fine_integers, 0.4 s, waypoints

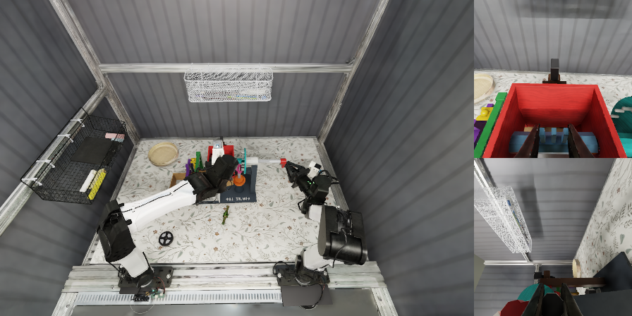R 397 -286 199, 89 46 -1, -1 1 -100, 16. L 384 10 272, 93 2 -37, 3 -100 1, 26. Camera -119 -55 894, 63 0 -78, -1 -100 -1
39695,-28595,19855,-13932,8645,-8362,1633,38411,1042,27203,-25895,-407,-17663,2555

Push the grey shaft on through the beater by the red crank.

38907,-27585,20055,-14236,7986,-7935,0,38411,1042,27003,-25940,-302,-17522,0
